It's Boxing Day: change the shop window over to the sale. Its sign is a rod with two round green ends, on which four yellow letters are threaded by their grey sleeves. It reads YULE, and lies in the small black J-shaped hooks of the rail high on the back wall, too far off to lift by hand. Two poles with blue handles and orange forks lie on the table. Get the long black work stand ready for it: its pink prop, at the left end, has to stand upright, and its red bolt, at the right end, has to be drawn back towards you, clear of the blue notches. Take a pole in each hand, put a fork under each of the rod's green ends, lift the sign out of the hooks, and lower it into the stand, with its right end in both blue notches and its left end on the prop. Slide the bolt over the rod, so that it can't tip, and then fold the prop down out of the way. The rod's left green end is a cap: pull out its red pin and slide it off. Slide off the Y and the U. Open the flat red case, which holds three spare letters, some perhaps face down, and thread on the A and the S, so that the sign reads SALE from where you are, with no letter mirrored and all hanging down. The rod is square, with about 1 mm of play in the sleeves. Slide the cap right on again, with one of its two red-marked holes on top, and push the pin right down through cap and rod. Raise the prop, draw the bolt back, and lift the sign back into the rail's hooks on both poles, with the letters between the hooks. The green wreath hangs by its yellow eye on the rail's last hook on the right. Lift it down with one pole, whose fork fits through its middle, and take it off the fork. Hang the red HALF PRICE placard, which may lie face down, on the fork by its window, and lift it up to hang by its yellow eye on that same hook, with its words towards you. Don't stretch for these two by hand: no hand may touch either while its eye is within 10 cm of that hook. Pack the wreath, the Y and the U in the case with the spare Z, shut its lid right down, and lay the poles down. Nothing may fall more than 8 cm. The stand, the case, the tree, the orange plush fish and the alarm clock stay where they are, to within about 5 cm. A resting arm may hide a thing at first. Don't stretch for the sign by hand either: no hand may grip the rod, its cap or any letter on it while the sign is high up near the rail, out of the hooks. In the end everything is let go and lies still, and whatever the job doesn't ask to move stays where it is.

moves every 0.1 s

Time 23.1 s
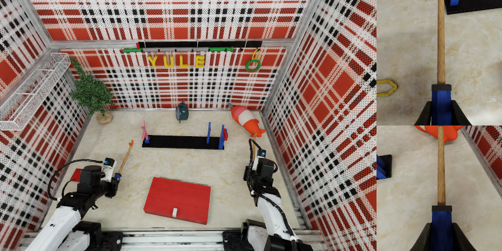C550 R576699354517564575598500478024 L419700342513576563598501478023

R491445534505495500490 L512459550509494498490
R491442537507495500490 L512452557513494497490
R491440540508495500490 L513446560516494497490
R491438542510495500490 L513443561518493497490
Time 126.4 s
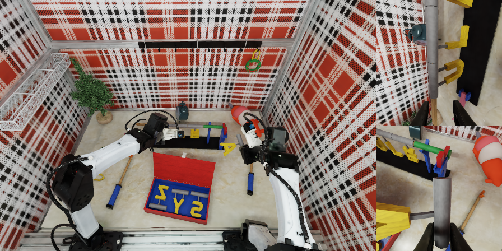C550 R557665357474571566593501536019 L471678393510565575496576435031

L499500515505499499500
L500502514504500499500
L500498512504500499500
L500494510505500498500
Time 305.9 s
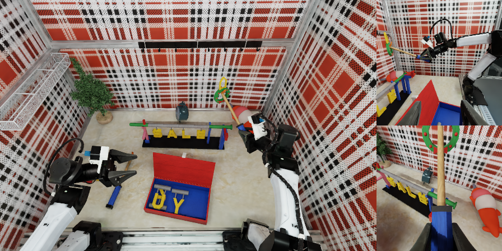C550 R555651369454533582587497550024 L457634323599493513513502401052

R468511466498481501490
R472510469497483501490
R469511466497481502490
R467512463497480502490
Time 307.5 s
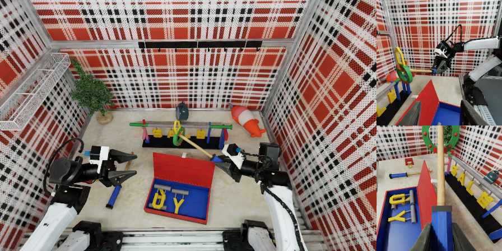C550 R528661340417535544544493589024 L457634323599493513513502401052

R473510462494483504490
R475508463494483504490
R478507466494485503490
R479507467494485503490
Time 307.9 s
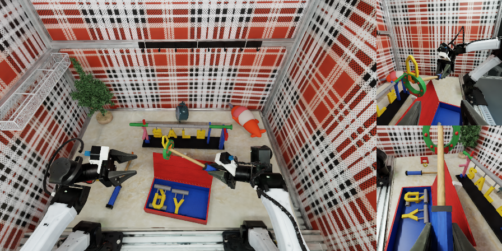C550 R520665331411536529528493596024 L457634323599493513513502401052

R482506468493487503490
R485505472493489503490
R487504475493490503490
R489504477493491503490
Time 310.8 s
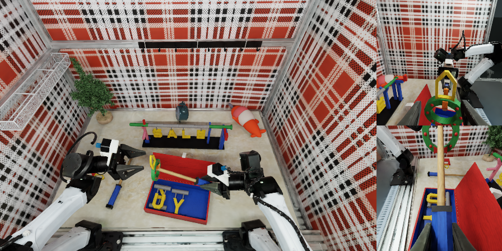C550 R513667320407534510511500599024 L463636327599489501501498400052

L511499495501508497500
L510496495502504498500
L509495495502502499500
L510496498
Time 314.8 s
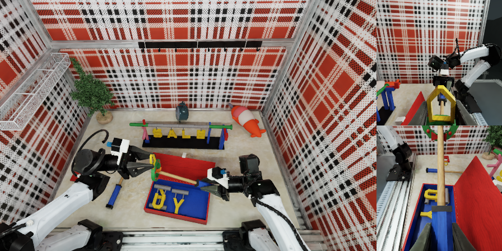C550 R514674320407535512512496599024 L471634326599487495495499400034

R518504496
R516501492498498502490
R512497491499497502490
R509494489499497503490
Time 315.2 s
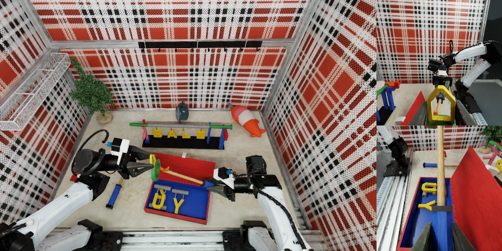C550 R520677321408536514514498599024 L471634326599487495495499400034

R507493489499497503490
R506492490499497503490
R506492491498497504490
R506491492498498504490
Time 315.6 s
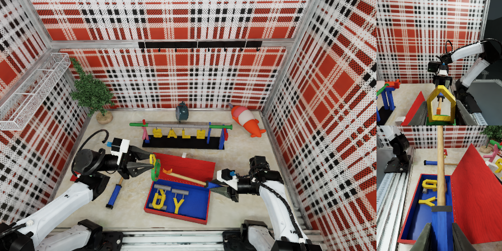C550 R523678321408537513513497599024 L471634326599487495495499400034

R505491492498498504490
R502490491498498504490
R499489492498498504490
R498490493497499504490
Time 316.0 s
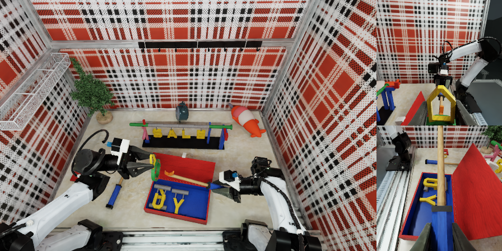C550 R525678320408537512511495599024 L471634326599487495495499400034

R498490495496500504490
R498490496496501505490
R498490496495501505490
R498491497496501504490
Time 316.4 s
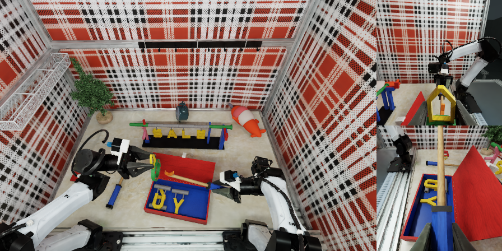C550 R524677319407536512511496599024 L471634326599487495495499400034

R498493497496500503490
R499496498497500502490
R499499498
hold
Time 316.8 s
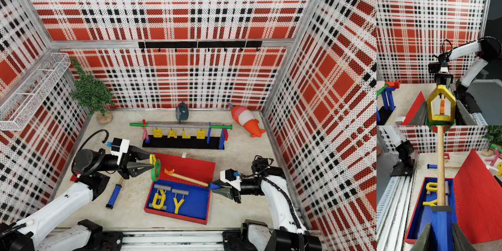C550 R524675319406534511511499599024 L471634326599487495495499400034

hold
hold
R507498506500506500490
R514495511500512500490
R521492517500518499490
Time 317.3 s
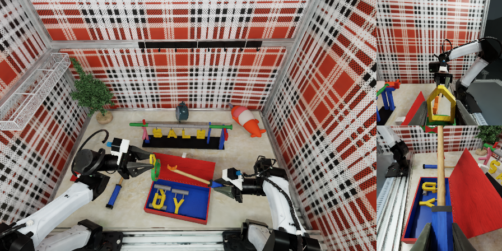C550 R526675320407534516516498599024 L471634326599487495495499400034

R524490519500521500490
R525488522500522500490
R527488524500523500490
R527487526500523499490
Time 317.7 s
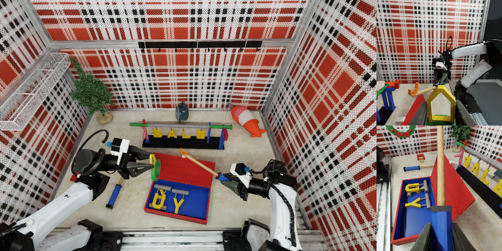C550 R534671326414534539541499591024 L471634326599487495495499400034

R529487527500524499490
R530487528500524499490 L505508498501501506500
R532488530500525499490 L510515497502501512500
R534489531500526498490 L516524495503501518500
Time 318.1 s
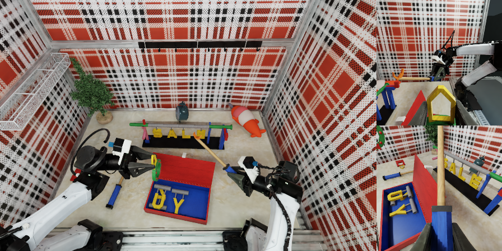C550 R541666332425532558561500579024 L473634325599491494494502400034

R535491531499527497490 L519533495502501523500
R537492532499528497490 L520544497501500527500
R538493533499529497490 L519552498500499529500
R540493534499530497490 L518556498499499530500
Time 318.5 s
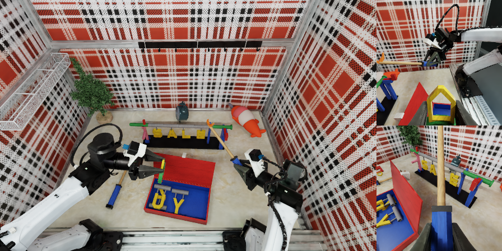C550 R549663339440533573577501563024 L481639323599512493492506400034

R542491534500531497490 L516556496500500531500
R540490532502529497490 L515551495501500530500
R536489529503526496490 L514547494503500530500
R527491522504519496490 L513545494503500529500
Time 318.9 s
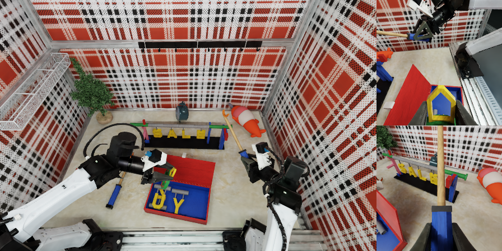C550 R556662345457536583589504545024 L488651322592539493490506401034

R521492516505514495490 L512544494504500529500
R516493512505510495490 L512543496504500529500
R513494510505507495490 L511541496504500529500
R511494509506506494490 L511540496504500528500
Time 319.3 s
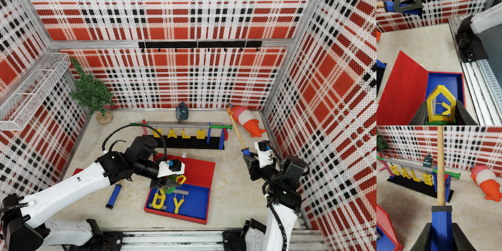C550 R559661346462536585592504539024 L495662320578562494487508401034

R510493509506505494490 L510540496503500528500
R509493508506504495490 L510539495503500528500
R507493507505503496490 L510538496503500528500
R505493505504502497490 L509538495504500528500
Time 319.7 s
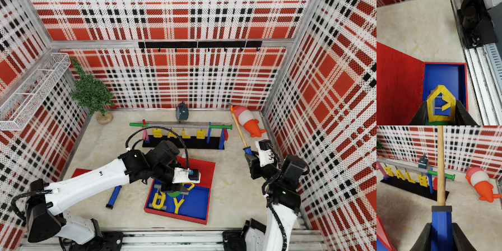C550 R560661348466536587593501536024 L501670318562578497484509402034

R502495503503501498490 L507538495504500529500
R501497502 L506538494503499529500
L504537495502499528500
L498529496501498522500
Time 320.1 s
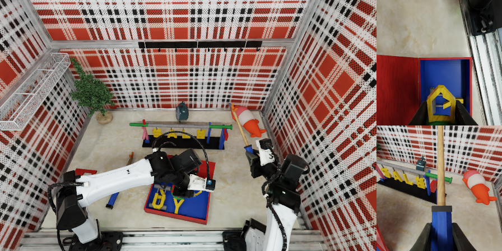C550 R561660349468534588594498535024 L508681317539592501478510403034

L495526496500498520500
L495522495500498519500
L498521494500498517500
R499501499 L497521493499499516500
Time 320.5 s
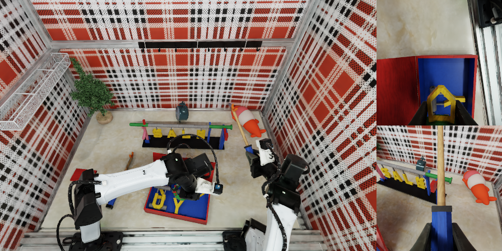C550 R561660349468534588594498535024 L510685317528596504478511403034

L492519493498498514500
L493516495498498513500
L494515495498498512500
L495516494498499512500
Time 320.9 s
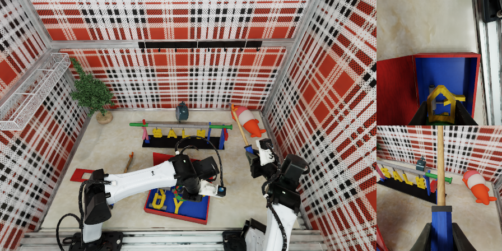C550 R561660349468534588594498535024 L512688317519598506477511403034

L494518493498499513500
L493517493498499512500
L492514493498499510500
L490511494497499508500
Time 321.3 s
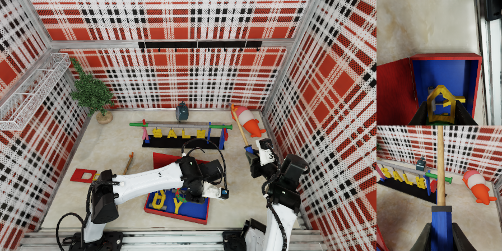C550 R561660349468534588594498535024 L513690316514599507476510403034

L491509495497499507500
L492509495497499506500
L492509495497499506500
L492509496497499505500
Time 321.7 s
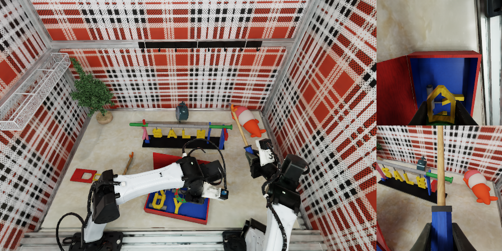C550 R561660349467534588594499535024 L512691316512599506476509403034

L494507496498499504500
L497504497
L498502498
L499502499
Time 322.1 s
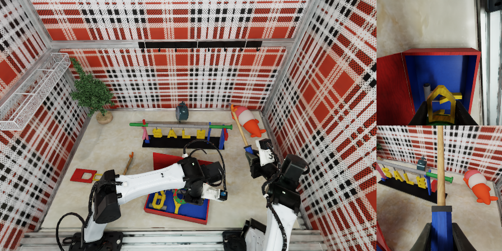C550 R561660349467534588594499535024 L511692315509600505477507403034

hold
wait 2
L499511500
L498522499500499501500
L499530499
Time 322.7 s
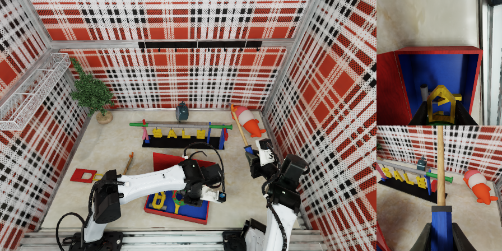C550 R561660349467534588594499535024 L509697314506600504477505403034

L502529500
L506527502501500497500
L507524503501500497500
L509519503501500496500
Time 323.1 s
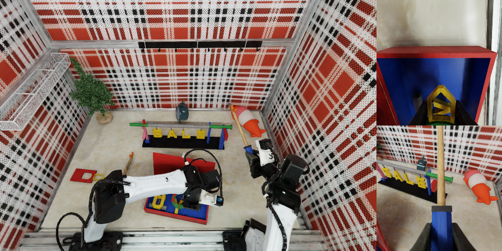C550 R561660349467534588594499535024 L508706314505600503477504403034

L508516503501500497500
L506513502501500497500
L505512502
L504510501
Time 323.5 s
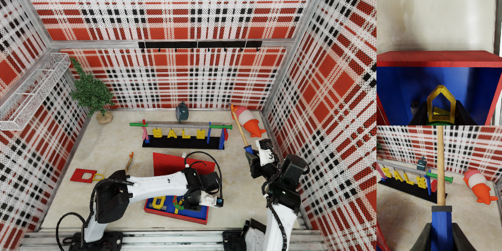C550 R561660349467534588594499535024 L509710314506600504477505403034

L504509501
L503510501
L502511501
L502509501
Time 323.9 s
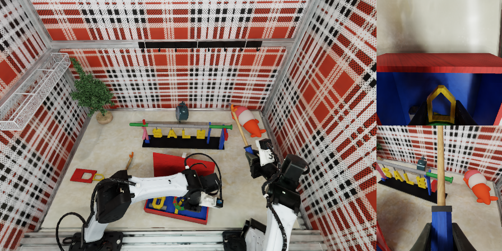C550 R561660349467534588594499535024 L509712314507600504477505403034

L502505501
L503502501
L502501501
hold
hold
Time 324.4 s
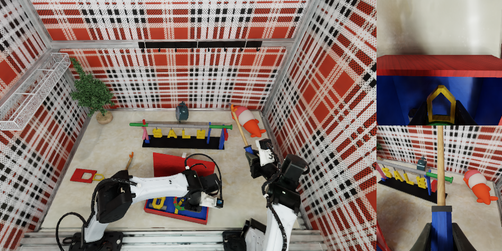C550 R561660349467534588594499535024 L510713315507600504478506403034

hold
hold
hold
hold
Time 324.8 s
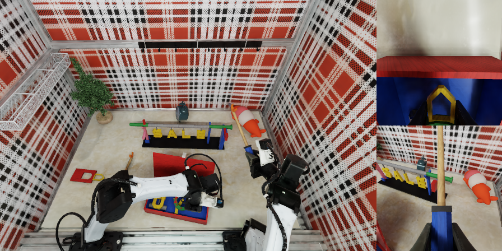C550 R561660349467534588594499535024 L510713315508600504478506403034

hold
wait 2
L499500500500500500515
L499500500500500500515
L500500500500500500511
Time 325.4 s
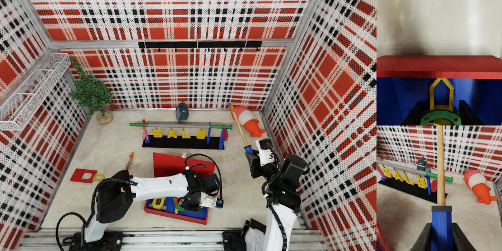C550 R561660349467534588594499535024 L510713315507600504478506403047

hold
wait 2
L499485499
L498471498
L497454498
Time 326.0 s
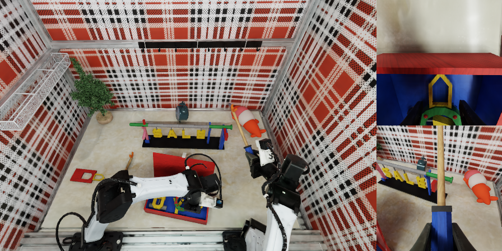C550 R561660349467534588594499535024 L509712314506600504477505403048

L497440497
L490430500501494497500
L481425502501487496500
L474425504501480496500
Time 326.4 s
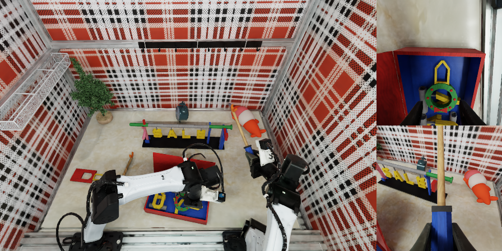C550 R561660349467534588594499535024 L509694314509599505483506402048

L472428505501476496500
L471433509502472496500
L471439510502471496500
L473447512502470495500
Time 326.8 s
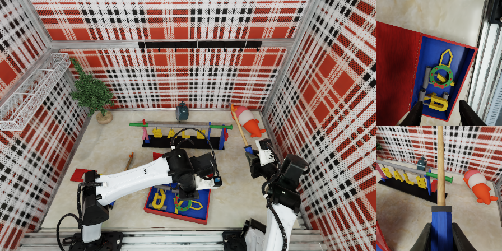C550 R561660349467534588594499535024 L504676317512599509507508401048

L475453514502470495500
L479462517502470494500
L482468520502470494500
L485476522503470493500
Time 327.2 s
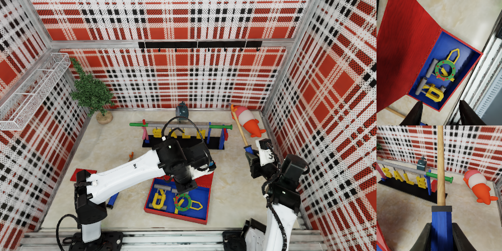C550 R561660349467534588594499535024 L500668322513598513534508406048

L489480524503469493500
L492484525504469492500
L495484527504470491500
L496487528504470492500
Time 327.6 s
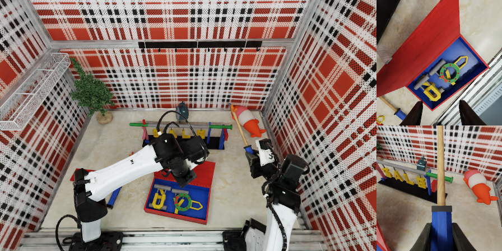C550 R561660349467534588594499535024 L498666327512598517556508417048

L497488529505470492500
L499491530505469492500
L499495530505470493500
L499495533504469493500
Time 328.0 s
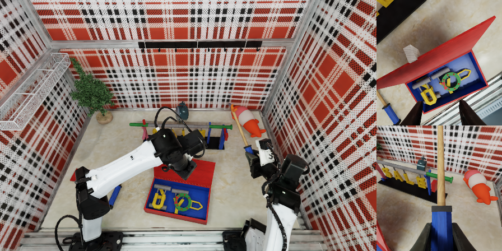C550 R561660349467534588594499535024 L498665336512596524579505439048

L499494534505470492500
L498493534505472493500
L496494530504476494500
L497494527504480495500
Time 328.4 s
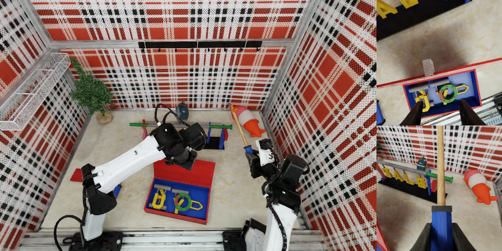C550 R561660349467534588594499535024 L498665344511595529592501460048

L496494522504484497500
L496494516503489498500
L495495514503491499500
L494495514502491499500
